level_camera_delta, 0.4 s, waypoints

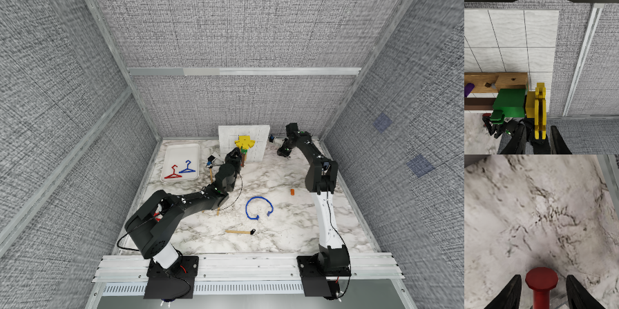R 316 764 662, -12 91 39, 50 -29 81, 47. L 23 546 472, 23 -2 97, -1 -100 -2, 27. Camera 796, 0 77 64, 100 0 0

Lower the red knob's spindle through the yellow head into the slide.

R498510501499501502499 L500500500500500500501
